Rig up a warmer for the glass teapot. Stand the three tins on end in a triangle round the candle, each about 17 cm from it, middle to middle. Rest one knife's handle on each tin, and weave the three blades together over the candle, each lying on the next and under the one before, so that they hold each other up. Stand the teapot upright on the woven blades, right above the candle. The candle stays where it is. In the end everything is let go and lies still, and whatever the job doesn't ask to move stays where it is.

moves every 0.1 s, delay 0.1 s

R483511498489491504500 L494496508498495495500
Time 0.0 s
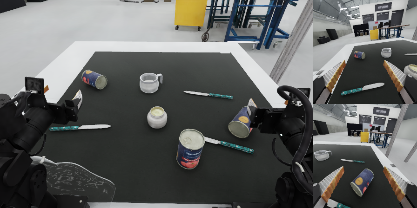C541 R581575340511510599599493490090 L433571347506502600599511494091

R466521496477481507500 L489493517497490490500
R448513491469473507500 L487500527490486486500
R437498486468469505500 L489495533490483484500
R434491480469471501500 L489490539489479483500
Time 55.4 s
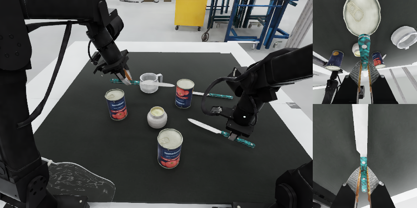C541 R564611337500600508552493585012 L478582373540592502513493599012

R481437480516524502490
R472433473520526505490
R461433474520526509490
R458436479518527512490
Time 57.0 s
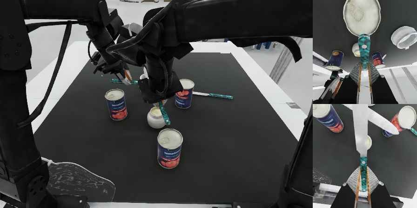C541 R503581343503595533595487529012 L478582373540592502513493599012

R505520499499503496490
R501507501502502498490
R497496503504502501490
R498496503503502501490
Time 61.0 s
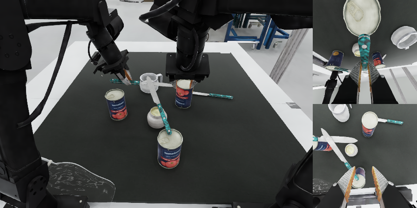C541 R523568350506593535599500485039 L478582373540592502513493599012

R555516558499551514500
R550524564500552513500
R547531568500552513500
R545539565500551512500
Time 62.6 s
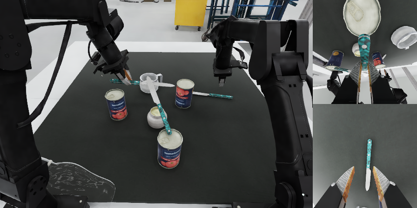C541 R574602407521596516482520404042 L478582373540592502513493599012

R505517491493503499500
R505517491493502499500
R504512493495501499500
R503504497
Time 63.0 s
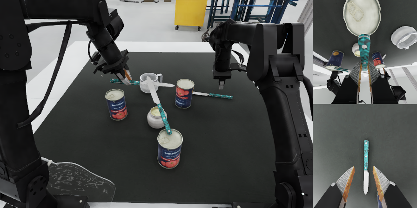C541 R574606406522597510480515403042 L478582373540592502513493599012

R502498500
R501497501
R500498501
R500498501
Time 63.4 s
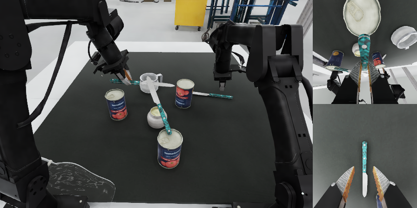C541 R575607405522597509479513403042 L478582373540592502513493599012

R500498501
hold
R500498501
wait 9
R503517504
R506536508502500499500
R508545507
R508550503499499499500
R505538504499499500500
R503530504499500500500
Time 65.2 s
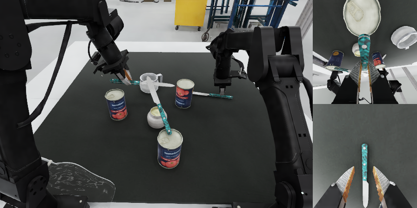C541 R577615406523597509478514404042 L478582373540592502513493599012

R501522501
R500518500
R499516500
R499516499
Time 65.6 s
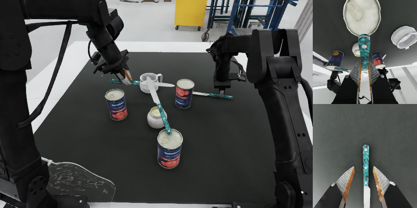C541 R578618407523597510478515404042 L478582373540592502513493599012

R500516499
R500516499
R499515498498499500460
R499510498499499500460
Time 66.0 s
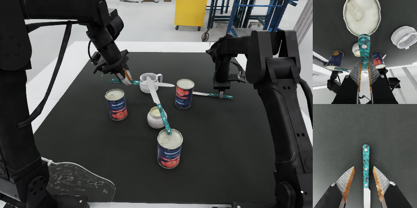C541 R578620407523597509478515404031 L478582373540592502513493599012

R500505498499499500480
R500504498499499500489
R500504498499499500489
R499504498499499500489
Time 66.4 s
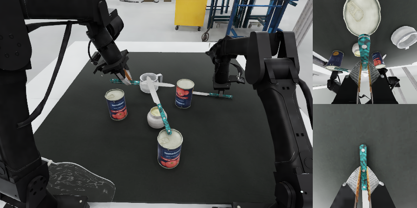C541 R578621407523597509478514403012 L478582373540592502513493599012

R500503498
R499504498
R500504498
R499503498
R499503498
R500503498
R500504498
R499503498
R501473506505500499490
R502442515511500498490
R502430515513500498490
R502420514514501498490
R494397517521501500490
R486379522528501501490
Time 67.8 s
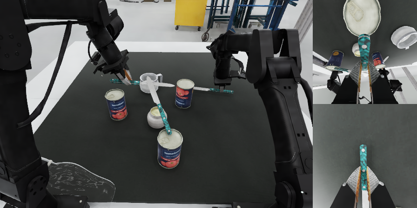C541 R578613410524596515478520404012 L478582373540592502513493599012

R477367522534496501490
R471364519538492502490
R461375499534483502490
R457390481528476501490
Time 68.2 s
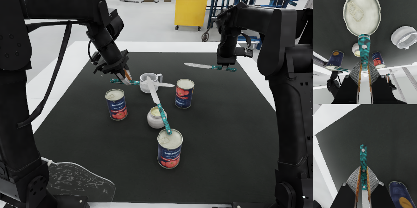C541 R574584414522590539481543411012 L478582373540592502513493599012

R456409462519469499490
R456420451515465498490
R455439437507461497490
R454453427500458495490
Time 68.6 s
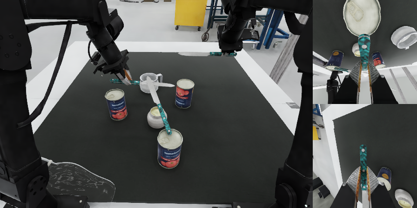C541 R564565400511584552505552415012 L478582373540592502513493599012

R447473428495455494490
R443490429490453494490
R438521441483454494490
R437543452479456494490
